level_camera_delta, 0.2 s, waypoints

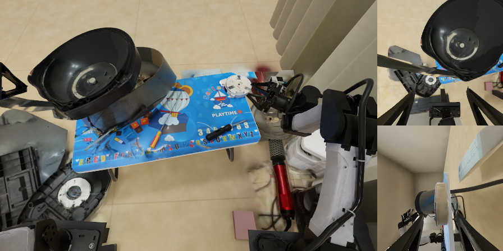R 240 572 454, -86 0 51, -2 100 -2, 57. L -372 283 233, 3 88 47, 100 -1 -3, 92. Camera 587, 0 88 47, 100 0 0

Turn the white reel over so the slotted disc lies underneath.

R492502505501501499494 L500500500500500500500
